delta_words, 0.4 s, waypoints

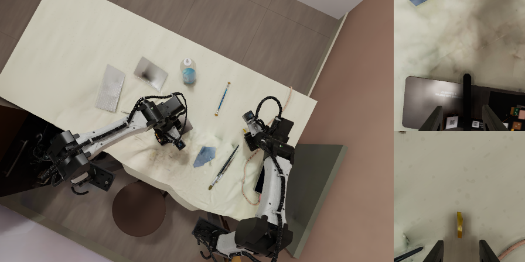R 227 811 34, -16 94 29, 88 0 48, 36. L -93 824 37, 25 93 -27, -79 3 -61, 42. Camera 865, 0 100 5, 100 0 0

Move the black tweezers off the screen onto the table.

R close 1 L left 4 down 20 tipnear 1 tipleft 2 close 1
